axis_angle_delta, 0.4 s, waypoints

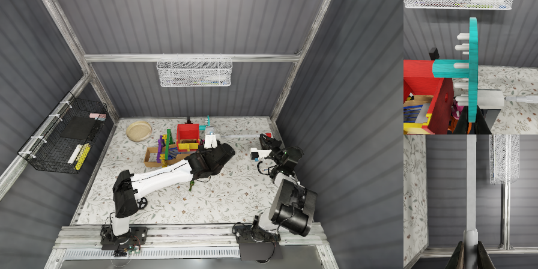R 388 -358 236, 91 41 2, -2 -1 100, 16. L 342 -91 284, 96 3 -29, 3 -100 1, 5. Camera -119 -55 894, 63 0 -78, -1 -100 -1

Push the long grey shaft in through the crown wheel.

right position: 0.0 0.0 0.0; rotation: -0.99 -0.09 -0.05 0.1; gripper: 0.0
left position: 0.1 -0.4 -2.3; rotation: 0.81 0.53 -0.27 1.0; gripper: 0.0
